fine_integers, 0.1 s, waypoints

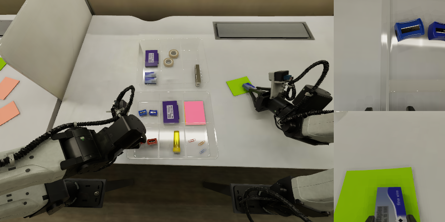R 382 -341 36, 85 30 -44, 30 -95 -7, 28. L 197 130 43, 50 -9 -86, 5 -99 13, 30. Camera 58 -4 544, 40 2 -91, 3 -100 -1
38201,-34124,3609,-24679,-3263,-15275,2837,19698,12957,4334,29235,1234,7765,2975

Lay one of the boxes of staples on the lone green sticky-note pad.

39111,-34417,6284,-24032,-3909,-16625,0,19638,13023,4238,29240,1079,7726,3028
